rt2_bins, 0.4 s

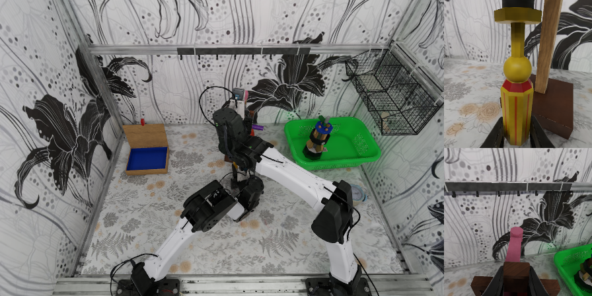R 461 7 381, 97 -23 -10, -23 -97 -1, 25. L 457 4 55, 97 26 -5, 26 -97 -1, 24. Camera -143 68 919, 63 0 -78, -1 -100 0

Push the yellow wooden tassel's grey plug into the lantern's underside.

0 128 128 128 128 128 128 255 130 127 128 128 128 128 255
